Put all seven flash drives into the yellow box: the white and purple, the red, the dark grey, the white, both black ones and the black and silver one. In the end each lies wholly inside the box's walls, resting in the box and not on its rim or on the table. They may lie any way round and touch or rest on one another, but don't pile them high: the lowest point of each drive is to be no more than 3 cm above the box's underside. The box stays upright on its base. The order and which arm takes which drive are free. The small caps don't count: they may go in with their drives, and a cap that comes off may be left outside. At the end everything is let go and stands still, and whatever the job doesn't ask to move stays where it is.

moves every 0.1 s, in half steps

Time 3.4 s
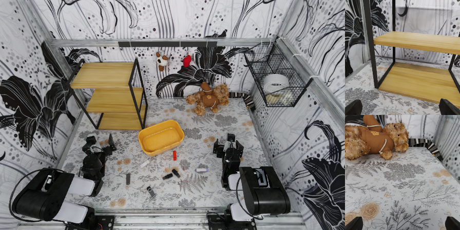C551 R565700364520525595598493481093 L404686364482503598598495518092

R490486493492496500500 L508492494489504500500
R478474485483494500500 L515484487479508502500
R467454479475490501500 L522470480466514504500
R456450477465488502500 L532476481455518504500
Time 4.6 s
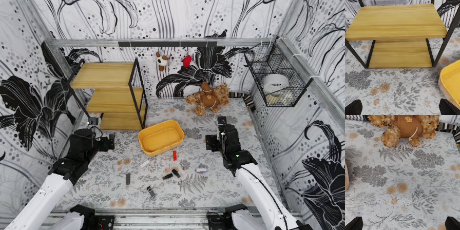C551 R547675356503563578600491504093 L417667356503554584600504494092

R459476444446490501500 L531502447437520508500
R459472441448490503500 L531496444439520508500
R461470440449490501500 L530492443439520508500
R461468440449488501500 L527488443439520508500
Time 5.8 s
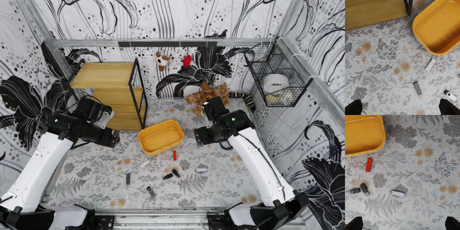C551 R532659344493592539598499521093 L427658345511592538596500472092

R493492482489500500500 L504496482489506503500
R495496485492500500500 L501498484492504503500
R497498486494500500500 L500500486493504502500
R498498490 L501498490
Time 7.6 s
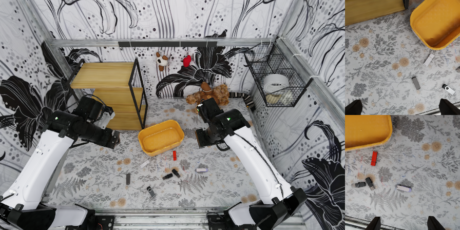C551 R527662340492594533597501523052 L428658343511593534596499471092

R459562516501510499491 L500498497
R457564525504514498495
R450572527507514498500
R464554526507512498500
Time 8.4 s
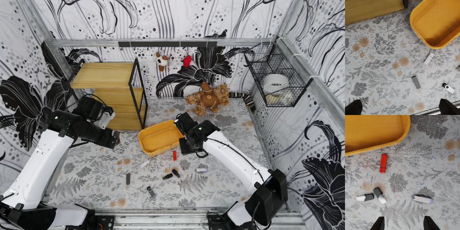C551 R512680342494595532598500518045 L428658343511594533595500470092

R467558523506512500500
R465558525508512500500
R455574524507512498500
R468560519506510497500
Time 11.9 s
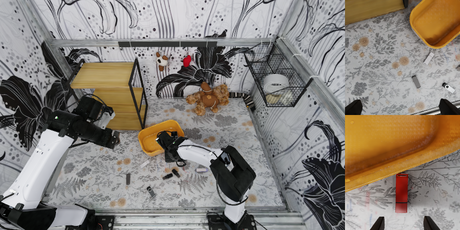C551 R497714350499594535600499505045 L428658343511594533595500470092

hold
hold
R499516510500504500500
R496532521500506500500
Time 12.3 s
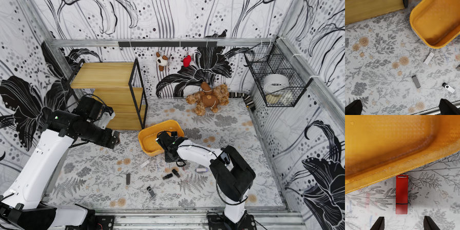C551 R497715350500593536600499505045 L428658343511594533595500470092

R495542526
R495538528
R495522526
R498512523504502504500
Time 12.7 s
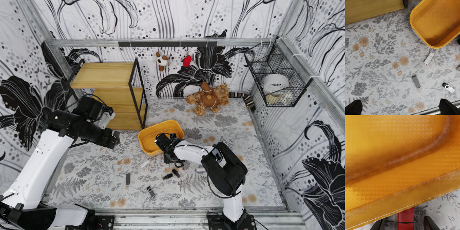C551 R496721352501594535600498504045 L428658343511594533595500470092

R500510517
R505516513
R506520508
R510526507
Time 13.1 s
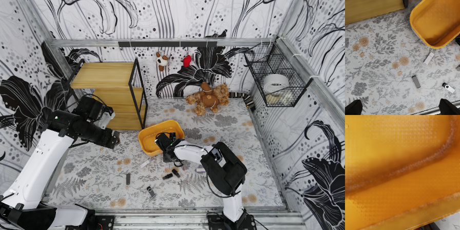C551 R494721354498593538600500504045 L428658343511594533595500470092

R511526503496502496460
R514524500493502496460
R520526494493502493477
R522526491491502492485
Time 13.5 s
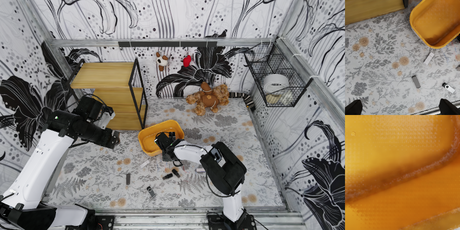C551 R493721355496592539600502504016 L428658343511594533595500470092

R522526491491502492485
R522526491491500492485
R522520491491502492490
R522516491491502492490
R524492484491502492490
R524470475491502492490
R522426463491502492490
R522384457493502496490
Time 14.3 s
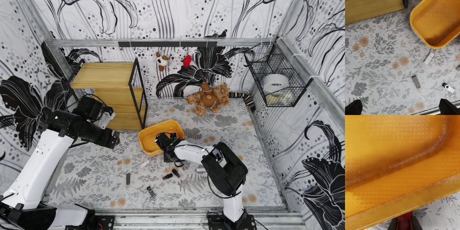C551 R496719351501594535600498503016 L428658343511594533595500470092

R508350469
R502338480
R508388486
R517442483496500496490
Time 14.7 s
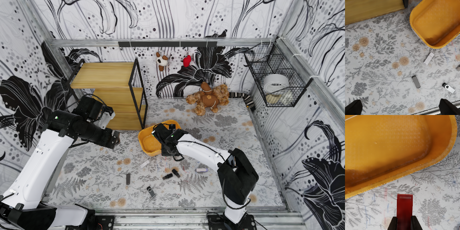C551 R494699350498593538600501503016 L428658343511594533595500470092

R519480480493500493490
R512484487496500496490
R506482494
R501480499
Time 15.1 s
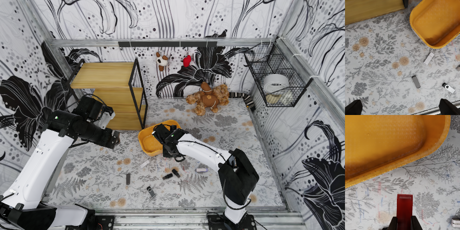C551 R496699348501594535600498503016 L428658343511594533595500470092

R500480500
R500480500
R500480500
R500480500
R500480500
R500480500
R499480501
R499480501
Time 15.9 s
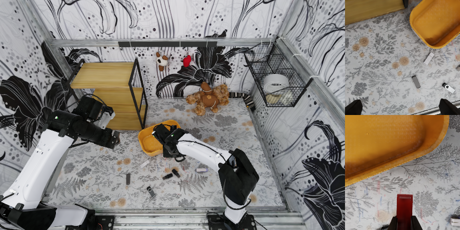C551 R497699348502594534600497503016 L428658343511594533595500470092

R497482503
R499484501
R499486501
R499486501
R497486503
R497486503
R497486503
R497486503
R497486503
R499488501
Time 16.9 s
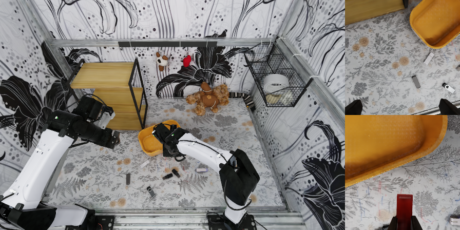C551 R496698348501594535600498503016 L428658343511594533595500470092

R499492501
hold
hold
hold
R491500527500490500490
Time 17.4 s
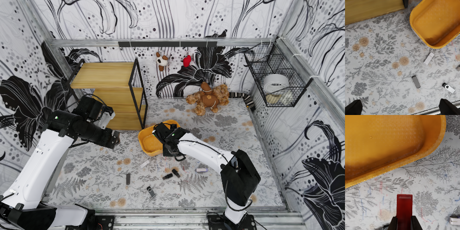C551 R496696349500593536600499503016 L428658343511594533595500470092

R481500557500478500490
R480504558499478499490
R479522568496472496490
R476532568493466493490
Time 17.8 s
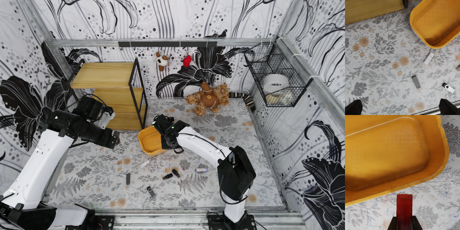C551 R493693358496592538599500511016 L428658343511594533595500470092

R470528574493462496490
R469532581494458497490
R471538580494456497490
R470544574493456496490
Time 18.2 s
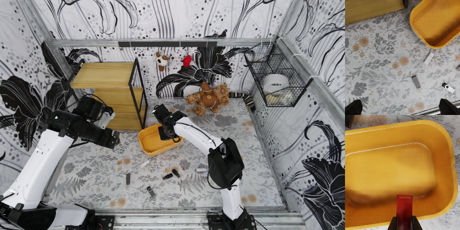C551 R489694371490592537596499527016 L428658343511594533595500470092

R472564567493456496490
R474580559491456497490
R477588550491458497490
R480600541494458500490
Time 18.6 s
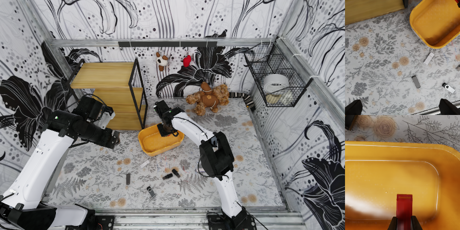C551 R486702380486593533590498543016 L428658343511594533595500470092

R481606532496458502490
R484604523497460503490
R488608513497470503490
R492608506496478502490
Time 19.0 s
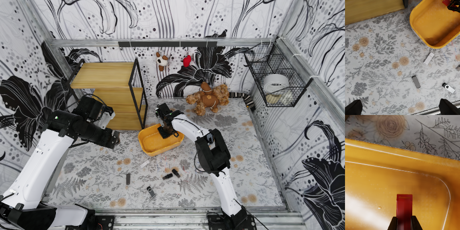C551 R485713384482593531583498556016 L428658343511594533595500470092

R494584503496486502520
R494562503497490503520
R497544503497492503517
R500542500496494502500
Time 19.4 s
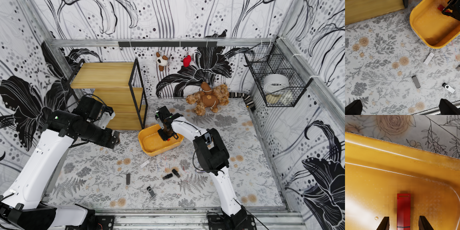C551 R484717385480593531581498558034 L428658343511594533595500470092

R500540497493494502500
R501542496492494500500
R503540494492496500500
R503540494492496500500
R504502493492490500500
R503464489490484499500
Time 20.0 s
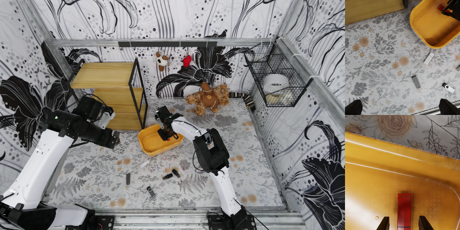C551 R483716384480593531580498560034 L428658343511594533595500470092

R502436477490468499510
R504420467491456497510
R511430439489446495505
R512434421487442493500
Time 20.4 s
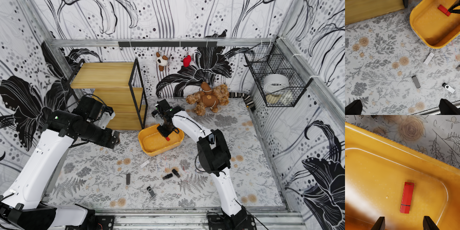C551 R483704381477594525569497573044 L428658343511594533595500470092

R511450405489440495500
R508464399489440495500
R504486418489454497500
R501504409487452496500
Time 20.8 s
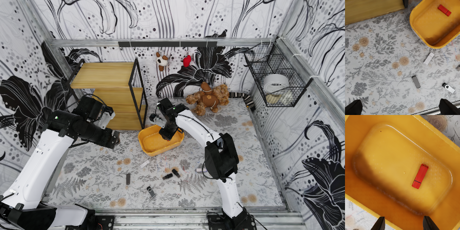C551 R485695370475595518550496586044 L428658343511594533595500470092

R501516404487450496500
R502518416489458497500
R498510415490456499500
R498506412493452499500
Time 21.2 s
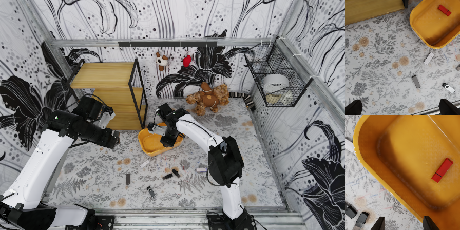C551 R486696359476596511533498594044 L428658343511594533595500470092

R498510424493460499500
R498512415491456497500
R500514411491454497500
R503518422490460499500
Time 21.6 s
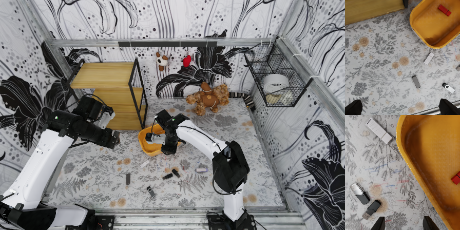C551 R486696348477597506514497599044 L428658343511594533595500470092

R504524415490458499500
R504530412491454497500
R503530425491460497500
R497538434493460499500
